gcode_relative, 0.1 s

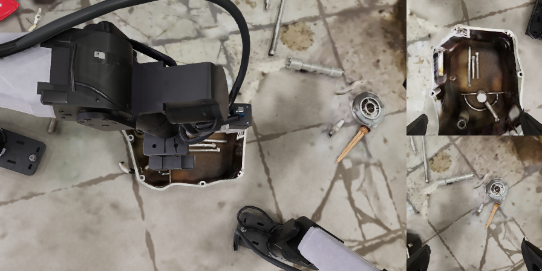R 274 -359 311, 45 -1 -89, -1 -100 0, 92. L 119 -31 191, 14 -43 -89, -95 -31 0, 89. Camera 2 0 698, 23 -11 -97, 31 -93 18

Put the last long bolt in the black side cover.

T2 G91 G1 X0.7 Y-1.4 Z-0.9 A-0.1 B0.0 C0.2 S91.5
